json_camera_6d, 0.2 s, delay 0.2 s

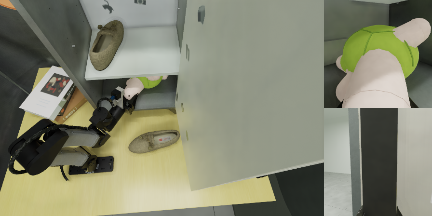R 143 119 367, -87 19 -46, -40 -81 43, 30. L -137 -71 791, 51 -79 34, 86 46 -23, 54. Camera 854, -1 -46 -89
{"right": {"position": [0.143, 0.119, 0.367], "rotation": [0.293, -0.553, -0.780, -0.398, -0.813, 0.426], "gripper": 0.030}, "left": {"position": [-0.137, -0.071, 0.791], "rotation": [-0.022, -0.407, -0.913, 0.860, 0.458, -0.225], "gripper": 0.054}}

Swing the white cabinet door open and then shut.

{"right": {"position": [0.147, 0.115, 0.359], "rotation": [0.314, -0.564, -0.764, -0.414, -0.805, 0.425], "gripper": 0.000}, "left": {"position": [-0.128, -0.085, 0.800], "rotation": [-0.039, -0.404, -0.914, 0.847, 0.473, -0.245], "gripper": 0.013}}
